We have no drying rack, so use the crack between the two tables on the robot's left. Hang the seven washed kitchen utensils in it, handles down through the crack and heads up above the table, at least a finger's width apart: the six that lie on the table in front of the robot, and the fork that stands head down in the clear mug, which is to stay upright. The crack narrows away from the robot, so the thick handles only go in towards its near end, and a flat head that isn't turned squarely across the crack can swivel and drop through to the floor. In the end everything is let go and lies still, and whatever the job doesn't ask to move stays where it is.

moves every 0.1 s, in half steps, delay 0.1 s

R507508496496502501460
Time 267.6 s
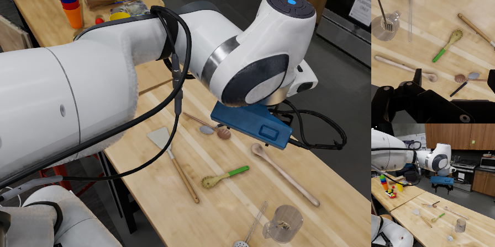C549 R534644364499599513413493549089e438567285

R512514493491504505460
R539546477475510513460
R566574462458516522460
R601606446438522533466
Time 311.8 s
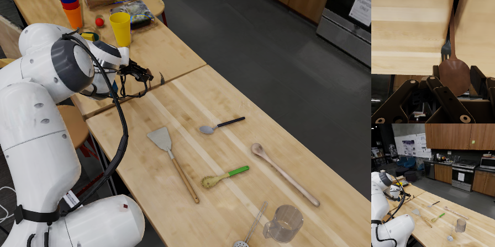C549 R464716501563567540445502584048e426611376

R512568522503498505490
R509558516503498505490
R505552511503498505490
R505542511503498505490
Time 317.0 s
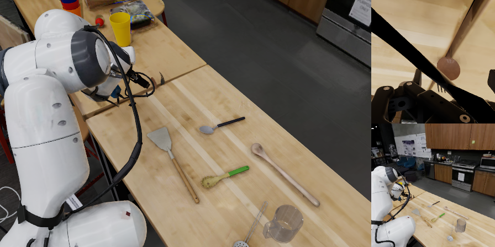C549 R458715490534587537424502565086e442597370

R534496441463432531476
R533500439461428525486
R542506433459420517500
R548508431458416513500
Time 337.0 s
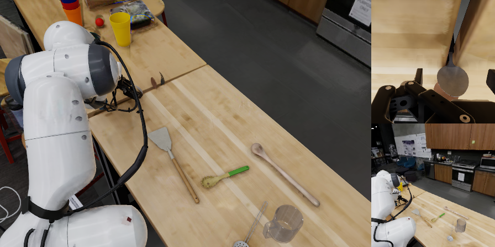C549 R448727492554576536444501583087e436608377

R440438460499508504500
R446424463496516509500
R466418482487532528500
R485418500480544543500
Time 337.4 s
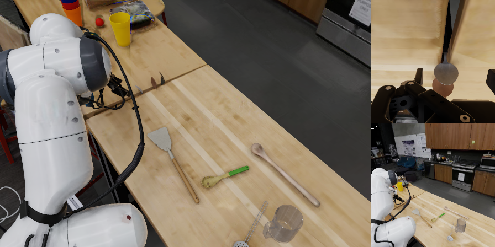C549 R439718486553579530449501586087e436602373

R501426520477556560500
R515434540477562570500
R526446534483566577480
R532456527488568580480
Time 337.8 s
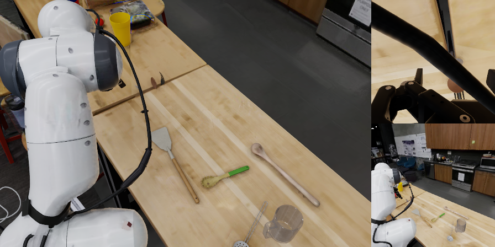C549 R440705485529596506477501597084e445598372

R552468486496570580484
R571474448501572581494
R592476403509574578500
R607472372518574576500
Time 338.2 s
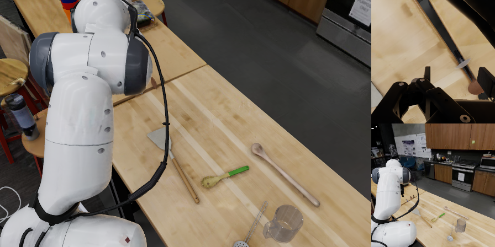C549 R448700481486599500512502599067e459593366

R614478347525574570500
R616482330528576565500
R618492321528576550500
R619498319526576536500
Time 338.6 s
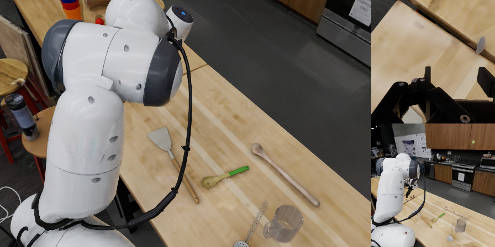C549 R462696461450584523545502590067e470580349

R621502317519576518500
R619500317510576506500
R616496316501576498500
R614492316498576492500
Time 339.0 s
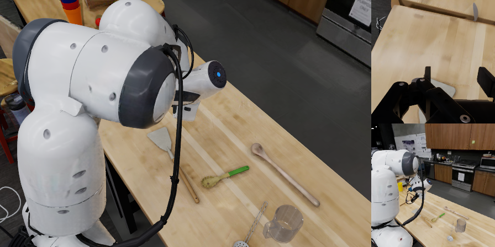C549 R478697436453574547573502569067e466570331

R616490314496576493500
R615490312496576493500
R613496312498574494500
R609500313498572494500
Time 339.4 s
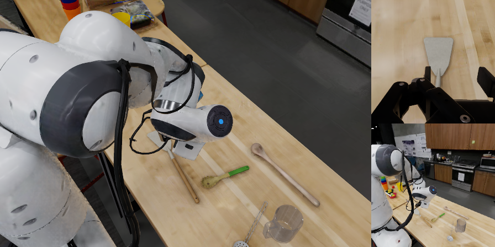C549 R493698409473576559592502540067e454565317

R606508314499572496500
R604514317499570498500
R603520319499570498500
R603526319499570498500
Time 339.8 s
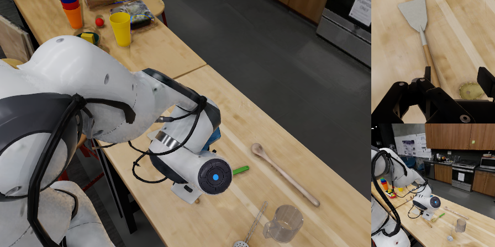C549 R507702381494576564600501508067e446564308

R603532319499568498500
R602536317499568498500
R602542317499568498500
R604548315498568501500
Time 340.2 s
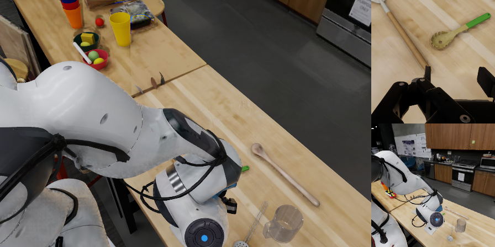C549 R519707355515575564597500477067e446564304

R596552325497562503500
R588556336495556503500
R574546375495542505500
R561538411497530505500
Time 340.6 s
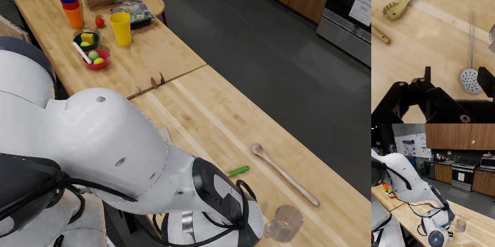C549 R528713333532575557588499452067e453564304

R546526446497518505500
R537518467499512504500
R531512477499510502500
R527508478499510502500
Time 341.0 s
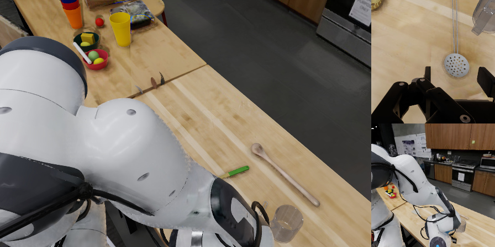C549 R531715329534576556586500448067e458564304

R525508479499510502500
R525506479499508502500
R522506482499508502500
R515506486499506502500
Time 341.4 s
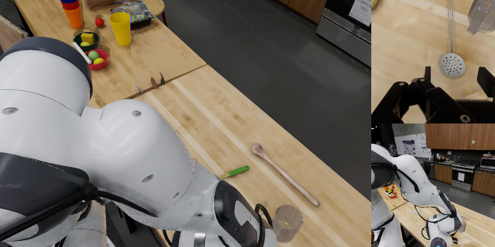C549 R533715327536576555584500446067e460564304

R506506492
R501504498
hold
hold
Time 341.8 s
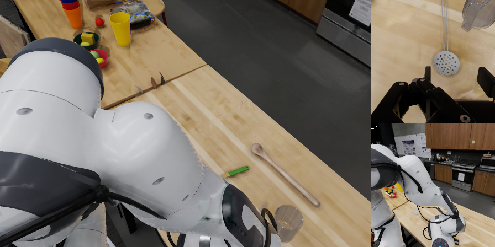C549 R534716326536576554583500445067e462564304

hold
R499496502
R499496502
R499496502
R499496502
R499496502
R499496502
R500502506
R502508508
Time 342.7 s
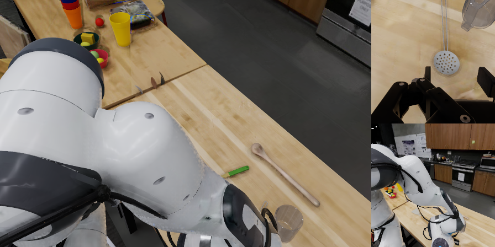C549 R534716326536576554583500445067e463565304

R509528518
R515550527
R521568534
R524584537496492501500
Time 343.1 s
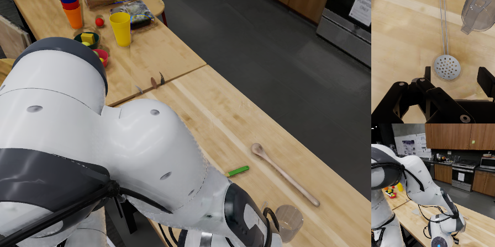C549 R536718329538576553582500442067e467566306

R523580533499492502500
R522572527498492501500
R519556518500494500500
R515540510
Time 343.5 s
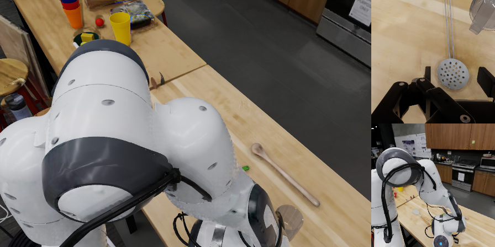C549 R538727333535577553583501444067e478569310

R510528508
R508518506501496498500
R505514505503496495500
R503512505503496495500
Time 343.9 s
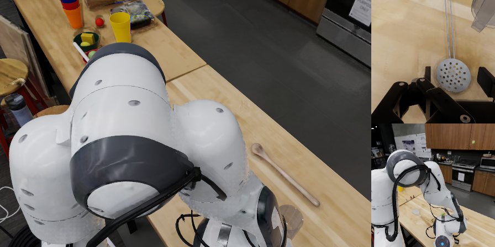C549 R539729334535578552583501444067e482570311

R503512505503496495500
R502512501
R503508497
R505504495
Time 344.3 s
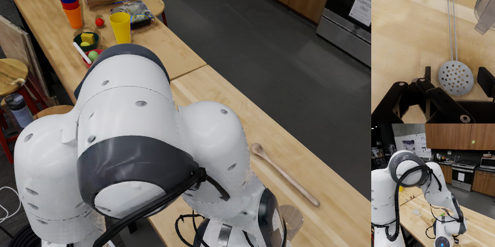C549 R539730335535577554584500445067e483571312

R504500493
R503498495
R501496496
hold
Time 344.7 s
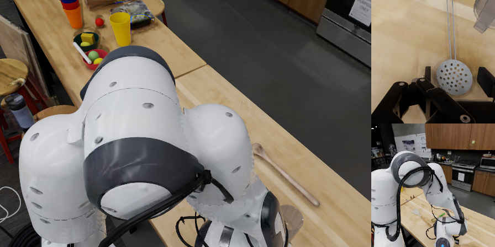C549 R539730334535576554584500445067e485572312

hold
hold
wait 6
R498496501500500500460
R498498501500500500460
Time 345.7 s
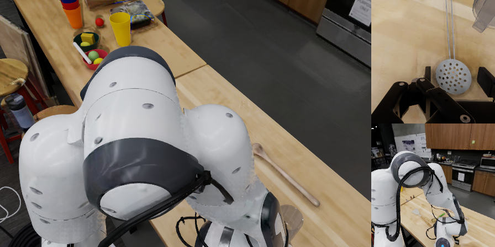C549 R539730334536576554584500445064e485572312

R498498501500500500460
R496498501501500502460
R496498501501500502460
R498500501501500502460
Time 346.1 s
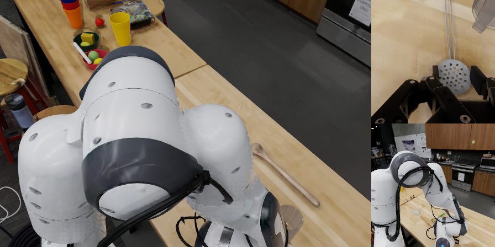C549 R539730334536576554584500445049e484571312

R498500501501500502460
hold
hold
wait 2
R500494500
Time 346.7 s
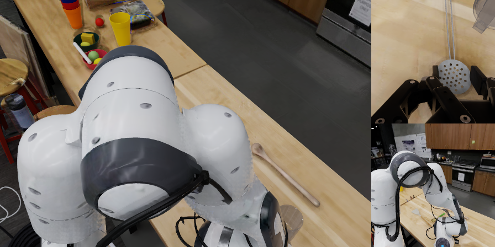C549 R539730334535576554584500445049e484571311

R500488500
R501462502498498501490
R499440504
R490410523492488502490
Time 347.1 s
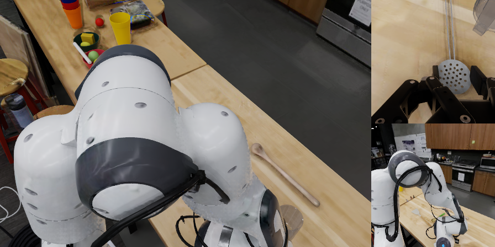C549 R539727334534576555584501446049e479570311

R479386547488478503490
R465370584483462505490
R455362611480452503490
R447362626476444502490
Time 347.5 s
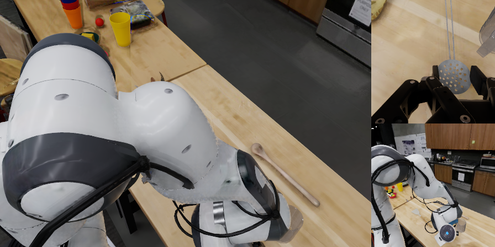C549 R536712344521580556592503462049e462565307

R442368630473442501490
R440376630473438499490
R435382635473436499490
R433392642473432499490
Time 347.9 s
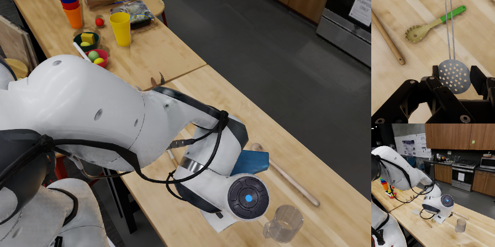C549 R528693363503588547600500494049e441564304

R434398648470428498490
R435408658470422496490
R432418665470418496490
R428432672469412494490
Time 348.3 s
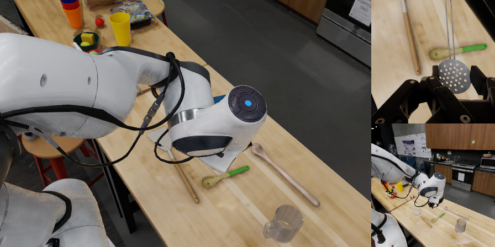C549 R518677383493595531595496532049e434565304

R427448677469408492490
R424468680470406489490
R422482680472404487490
R417494676473404484490
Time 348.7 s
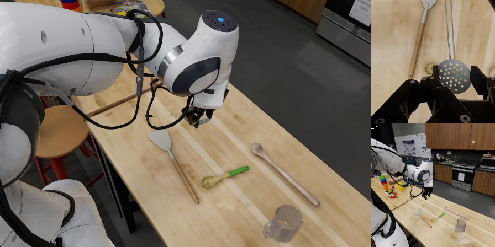C549 R507669406496599511570495571049e439565310

R414502672475402484490
R409508663480402480490
R406510658482402480490
R401510647488400478490
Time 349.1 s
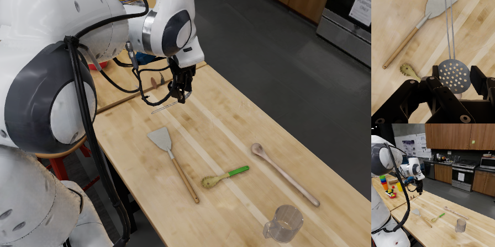C549 R495668427511599500529496596049e449565319

R397510641490398478490
R393512632494398477490
R390516629500398475490
R378526626505408474490
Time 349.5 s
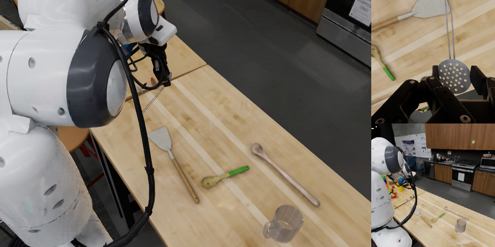C549 R481668444529596506481499598049e454567327

R369532622509416473490
R352542618513438470490
R339548618518458468490
R325554613522478467490
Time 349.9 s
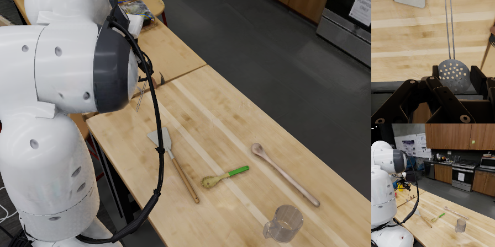C549 R463670459543586525449501586049e456570335

R320556608522490467490
R333558596520496468490
R344560591519500470490
R385568572511502478490
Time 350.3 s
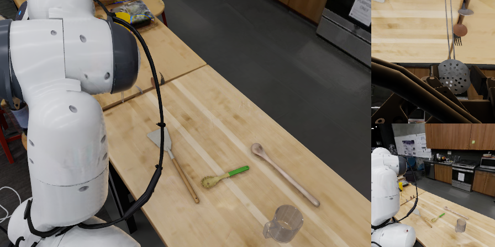C549 R438674471557571541444499583049e454577349

R420576557505504486490
R459570540498504494490
R483558527496502499490
R493542519494502500490
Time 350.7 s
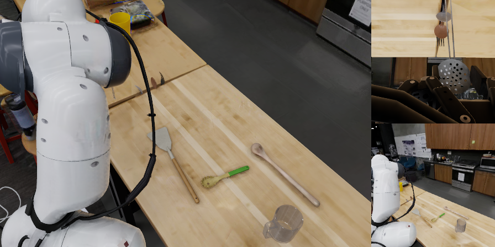C549 R429681477562565544444498583049e450584359

R493530512492502500490
R489524507492500500490
R486524504492500500490
R486526502492500500490
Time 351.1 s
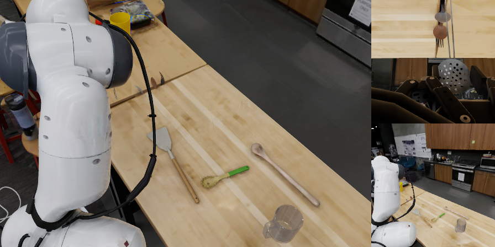C549 R430682478562565543445497583049e450586361

R486526502492500500490
R488524501492500500490
R492518502492500500490
R496510501494500502490
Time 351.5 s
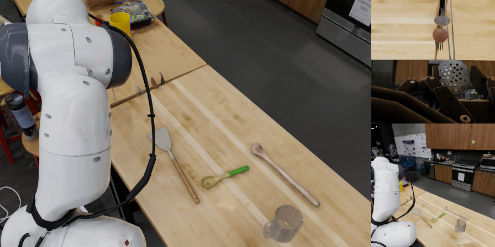C549 R428685478562566542445499583049e449587363

hold
hold
R501496498
R501496496
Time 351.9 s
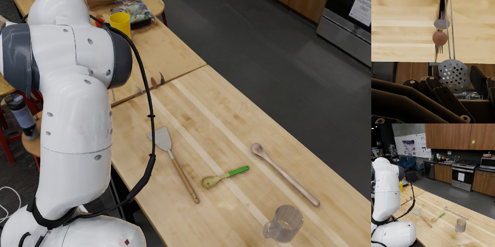C549 R428685478562567541445500583049e449588364

R501498496
R501498496
R501498498
R501496498
R501496498
R501496498
R501498498
R501500498
R501508498502498501490
R499514498504498501490
R500522500
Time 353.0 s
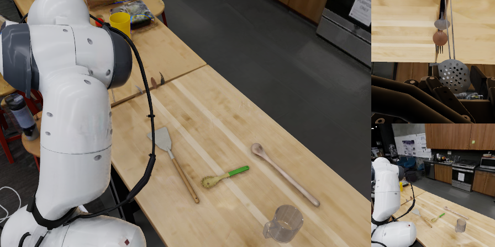C549 R428685478562567541445501583049e449588364

R499526502507498502490
R496530507507498504490
R494532510507500504490
R496540516509500502490
